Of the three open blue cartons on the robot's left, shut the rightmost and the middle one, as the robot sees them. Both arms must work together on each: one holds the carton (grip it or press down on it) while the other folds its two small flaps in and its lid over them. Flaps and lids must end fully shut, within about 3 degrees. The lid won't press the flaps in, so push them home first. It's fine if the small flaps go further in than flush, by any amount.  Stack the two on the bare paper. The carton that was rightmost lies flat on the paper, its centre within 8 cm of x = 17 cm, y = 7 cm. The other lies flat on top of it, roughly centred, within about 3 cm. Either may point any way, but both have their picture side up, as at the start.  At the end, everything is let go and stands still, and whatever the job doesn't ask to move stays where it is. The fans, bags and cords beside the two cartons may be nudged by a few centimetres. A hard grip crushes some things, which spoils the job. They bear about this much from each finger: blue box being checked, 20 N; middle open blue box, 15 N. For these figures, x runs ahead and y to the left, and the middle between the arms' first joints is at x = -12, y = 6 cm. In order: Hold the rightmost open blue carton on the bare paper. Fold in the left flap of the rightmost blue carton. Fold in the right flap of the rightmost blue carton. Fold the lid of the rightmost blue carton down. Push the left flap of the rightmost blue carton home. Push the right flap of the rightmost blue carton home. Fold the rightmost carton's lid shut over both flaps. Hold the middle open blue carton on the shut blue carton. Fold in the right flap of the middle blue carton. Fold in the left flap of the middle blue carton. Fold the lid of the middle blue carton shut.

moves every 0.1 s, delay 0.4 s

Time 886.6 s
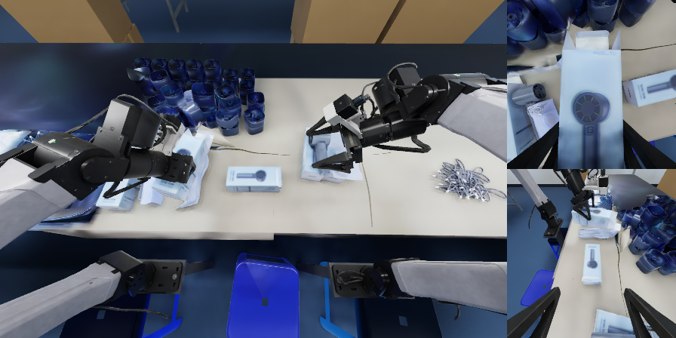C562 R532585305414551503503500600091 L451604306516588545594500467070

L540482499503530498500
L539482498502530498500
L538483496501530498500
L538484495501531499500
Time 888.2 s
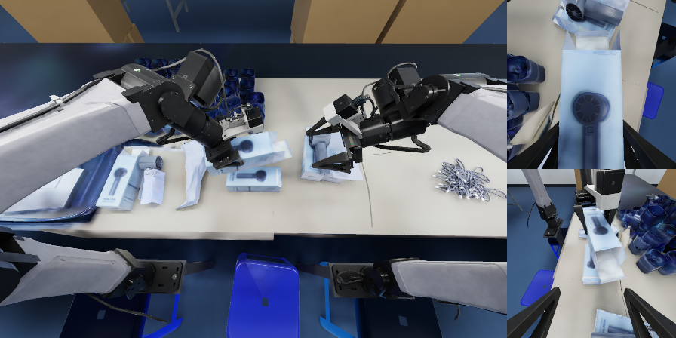C562 R532585305414551503503500600091 L491596310549587511520501402070

L514492487498511499500
L513492487498511499500
L513492487498510499500
L510492487498508499500
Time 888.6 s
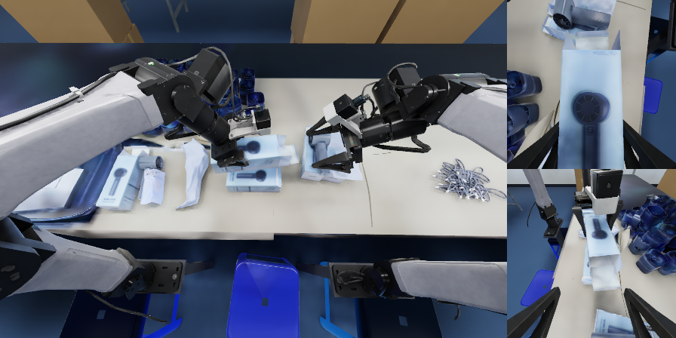C562 R532585305414551503503500600091 L494596309549587507511501401070

L508493487497506499500
L505493487497504499500
L504493489497503499500
L504492489498503499500
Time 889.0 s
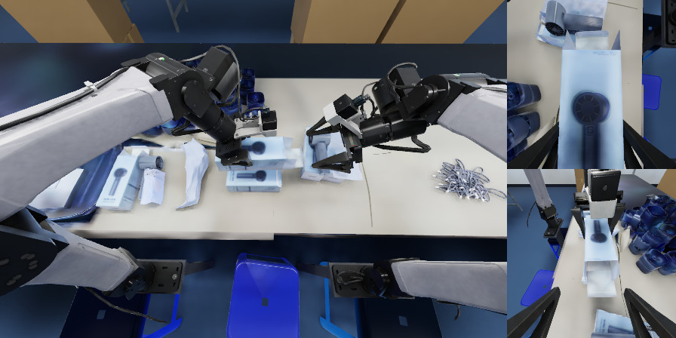C562 R532585305414551503503500600091 L497595309550587503502502400070

L504492489498503499500
L503494491498502499500
L502496493
L500497496
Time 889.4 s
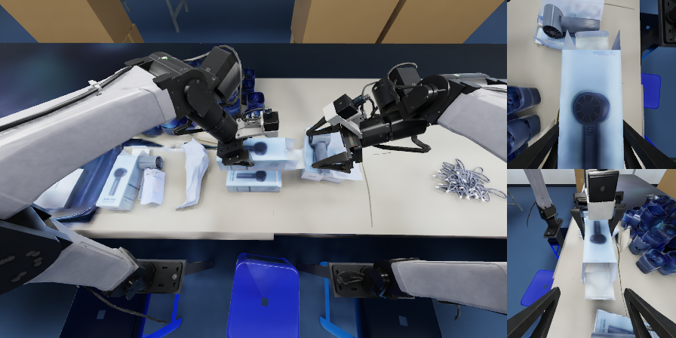C562 R532585305414551503503500600091 L498595308550587502500502400070

L500497499
L500497500
L500497501
L500498500
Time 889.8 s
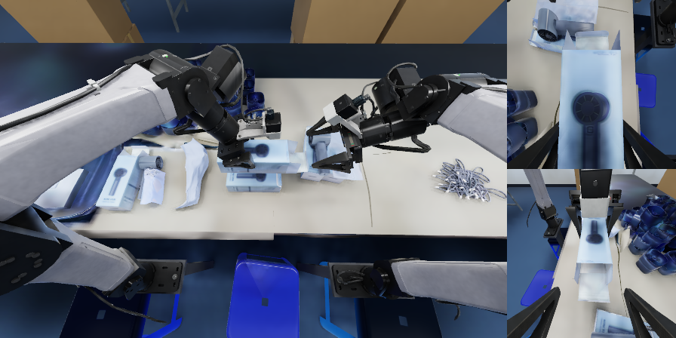C562 R532585305414551503503500600091 L499594306550586499498500400070

L500498500
L500498501
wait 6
R491509501500500494500
R483517501500500489500
R484518502500501488500
R485519504501502487500
R490518507502503487500
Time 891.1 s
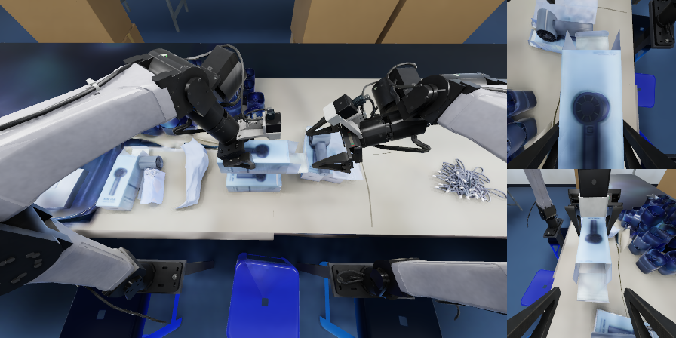C562 R532585305414551503503500600091 L499594306550586498498499400070

R490517507502503487500
R493514507502503490500
R496511507502503492500
R498509507502502495500
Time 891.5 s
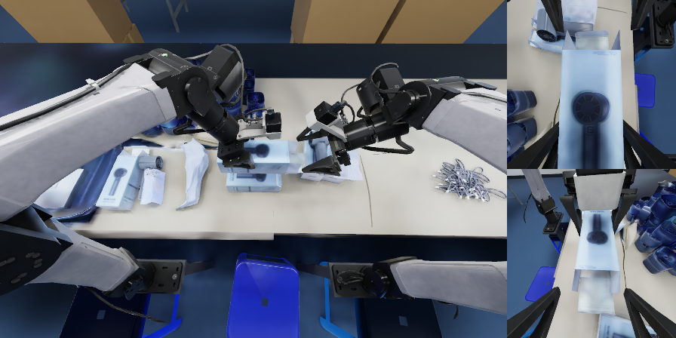C562 R526590304420559500502502600091 L499594306550586498498499400070

R498508506502502496494
R498508505502501497494
R499508505502501497489
R499506504502501497492
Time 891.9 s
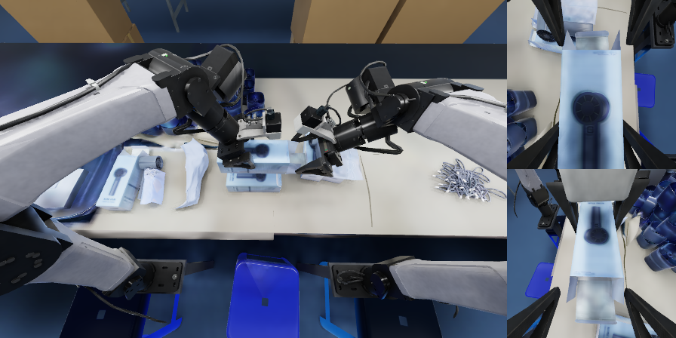C562 R524592304424564501503502600091 L499594306550586498498499400070

R499506504502501497482
R498505504502500497486
R498505504502500497477
R498504503501500498483
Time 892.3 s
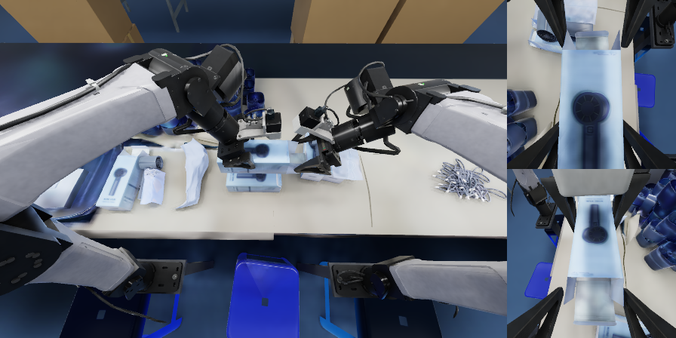C562 R524593305424565502504502600078 L499594306551586498498500400070

R499503503501500498475
R499503503501500498483
R498502503501500502492
R497501503501500506500
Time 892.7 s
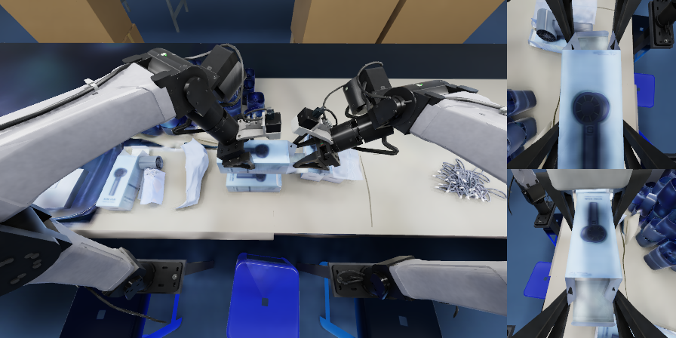C562 R523593305425566502504501600053 L498594306550586498498499400070

R495500502501500510500
R492498501500500513500
R492494501501500512500
R491491502502500513500
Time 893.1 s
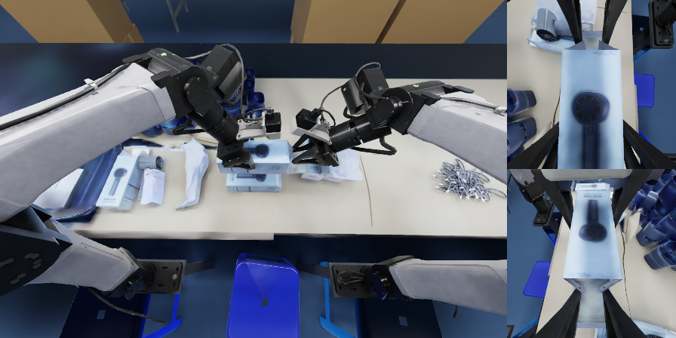C562 R523595306425566502504500600032 L498594306550586498498499400070

R490489502502500514500
R491489501502500513500
R494487501502500510500
R497486501503500508500
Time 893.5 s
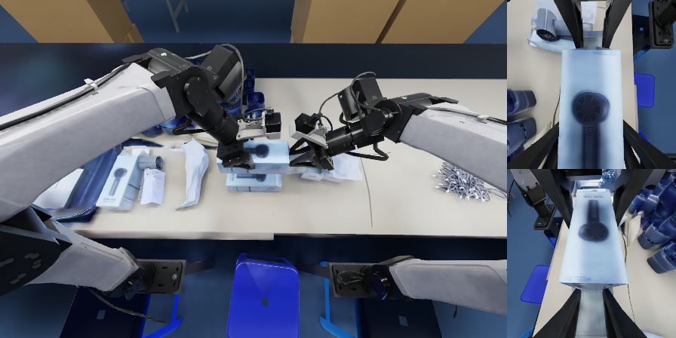C562 R521597305421561502504502600032 L498594306550586498498499400070

R498486501503500506500
R498486501503499506500
R499485500503499506500
R498486500503499505500
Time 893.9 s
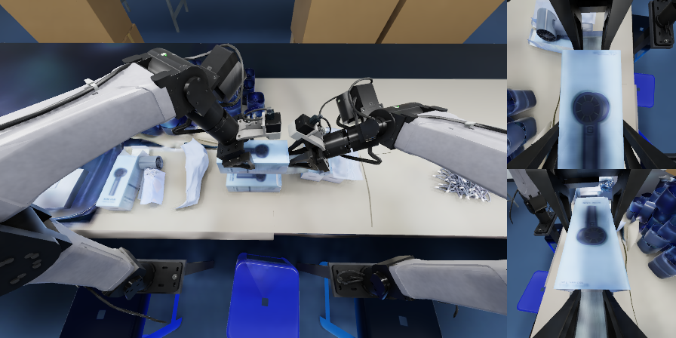C562 R519598305417556502505503600032 L498594306550586498498499400070

R498487500503499505500
R498489500503499503500
R498492500503499503500 L501502499
R499496500 L501502499
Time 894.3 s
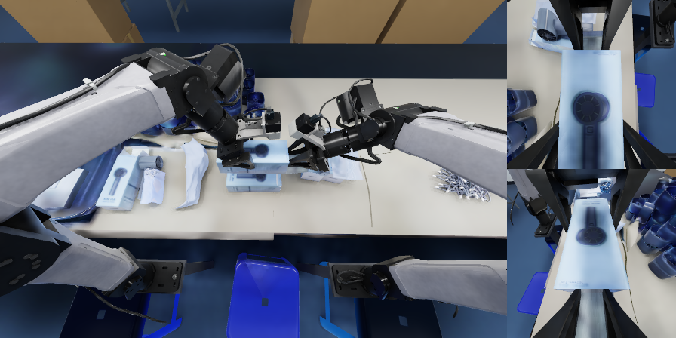C562 R519597306416554502505504600032 L498593306550586499498500400070

L501502499
L501502499
R500503500 L501502499
R500503499 L501502499
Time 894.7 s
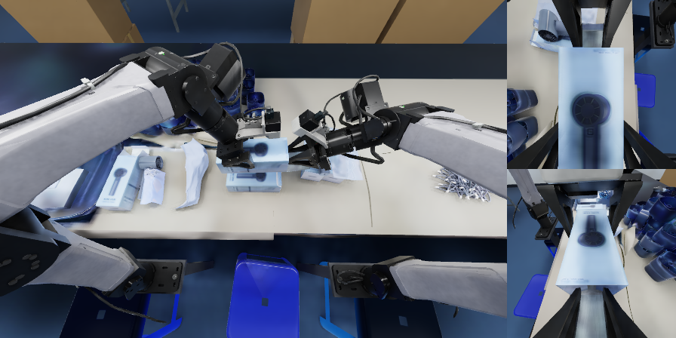C562 R519594306414551503505501600032 L498593306550586499498500400070

R500503499 L501502499
R500503499 L501502499
R501502499 L501502499
R501502499 L501502499
R500502499 L501502499
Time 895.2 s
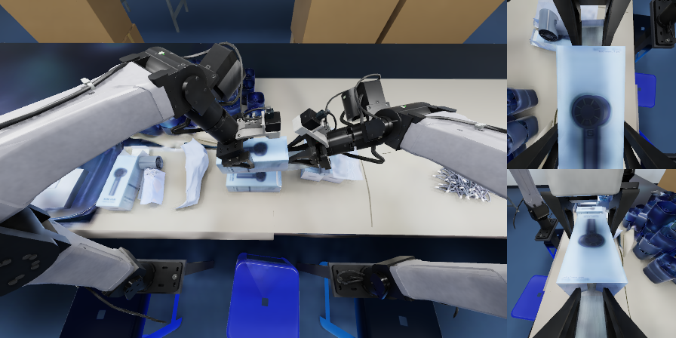C562 R519594306414550504504500600032 L498593306550587499499500400070

R500502499 L501502499
R501502499 L501501499
R501502500
L501501499
L501502499
hold
R511493499
R522485499
R534477499
R541470500 L499502501
R534474496 L497503503
R533492491498497500500 L497503503
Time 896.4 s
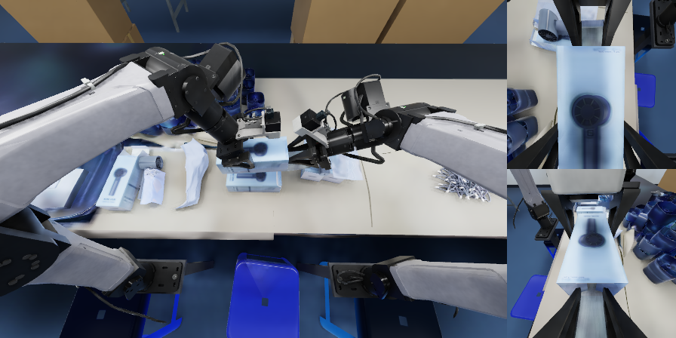C562 R520594305414551503504501600032 L499593305551586498498499400070

R534507489496497500500 L497502503
R531512492495498500500 L497502503
R524523494495498501500 L497502503
R517532494496497501500 L498502503
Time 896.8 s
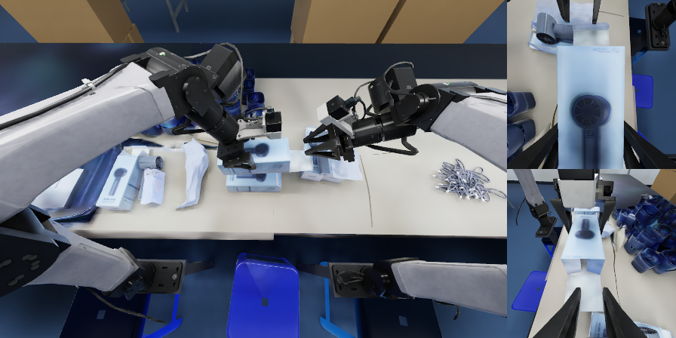C562 R532586307415551507505496600032 L499593305552586497497498400070

R511529494496498502500 L498501503
R502535495495499502500 L498501503
R493538499496499502500 L498501502
R482530502497500501500 L499500502
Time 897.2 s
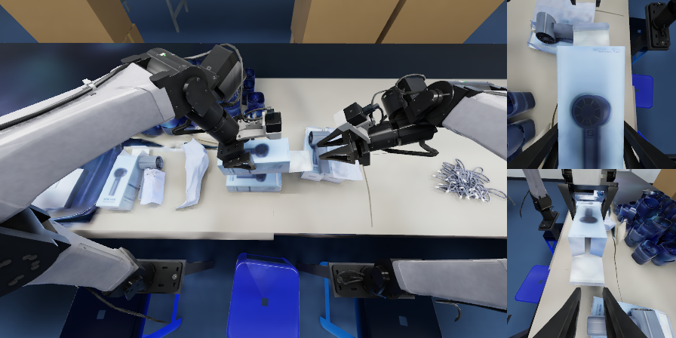C562 R541591306415553506504495600032 L499593305552586497497498400070

R473518504497501501500
R471498505497501501500
R474484506497503501500
R480471506498504501500
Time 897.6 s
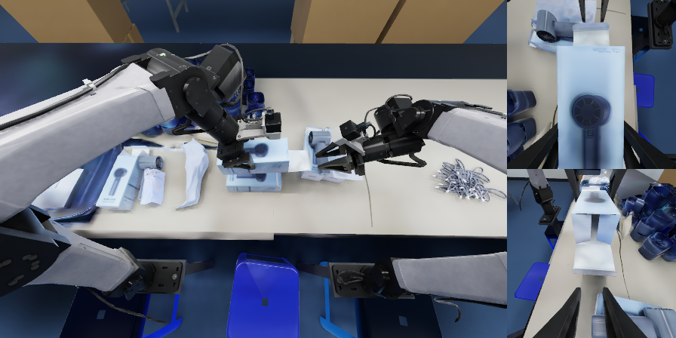C562 R540602304415552504503498600032 L498594305551586498498499400070

R482463506499504501500
R481463508499503500500
R478469508499503500500
R482482506498503499500
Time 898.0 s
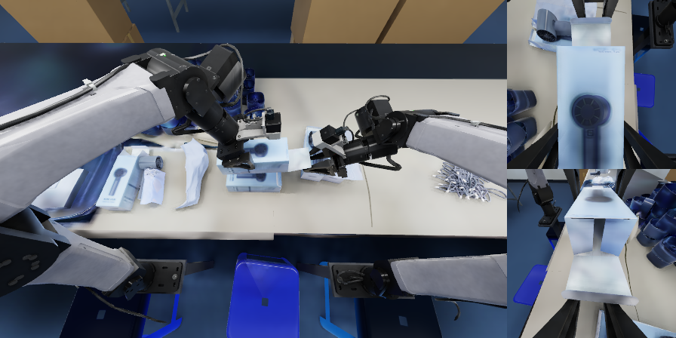C562 R531601303414552501501500600032 L498594305550586499498499400070

R488491506498504498500
R492495508500504498500
R493496509501504498500
R493496508502503499500
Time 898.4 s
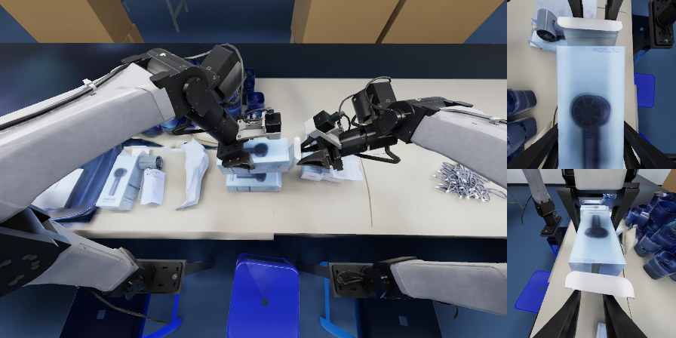C562 R523592304414550500500501600032 L498594305550586498498499400070

R496497507501503499500
R497497506
R498497505 L501498499
R498497504 L501498499
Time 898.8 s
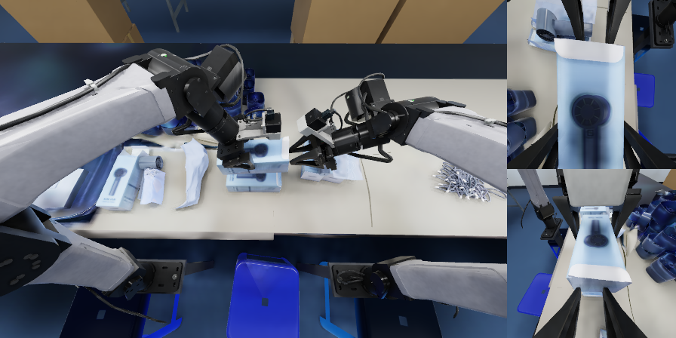C562 R521592304414551501502502600032 L498594306550587499498499400070

R499497504 L501498499
R499497504 L501498499
R499497503 L501498499
R499497503 L501499498
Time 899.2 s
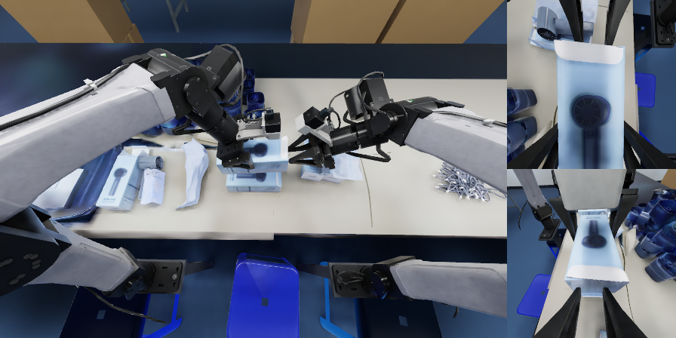C562 R521592305414551502504503600032 L498594306550587499498500400070

R499497502 L501499498
R499498502 L501499498
R499498502 L501499498
R499497502 L501499498
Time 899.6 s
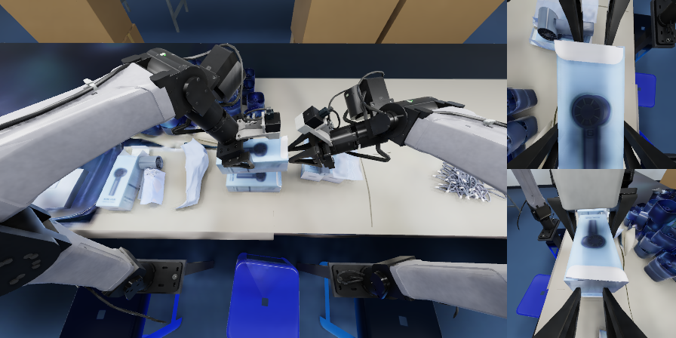C562 R520592305414552503504502600032 L498594306550587499499500400070

R499497502 L501499498
R499497501 L501499498
R499497501 L501499498
R499498501 L501499498
R499498501 L501499498
L501499498
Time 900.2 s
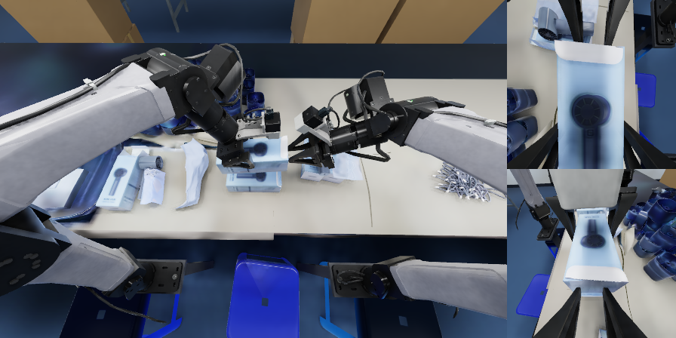C562 R520592306415552503505502600032 L498594306550587499499500400070

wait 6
R507492499500499498500
R514485499500499496500
R523477498499500494500 L501514499500501503500
R532479494496500491500 L500528500500501507500
R533491490492501490500 L497540503501500510500
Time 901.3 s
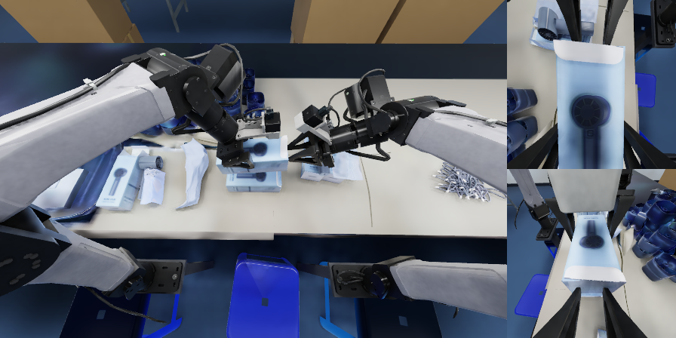C562 R520591306415552504505501600032 L498594306550587499499500400070

R529502487490501490500 L494549507501499511500
R523513485488501491500 L492549511502498512500
R520516487488501491500 L491543513504497512500
R518515491489502492500 L491534514506497510500
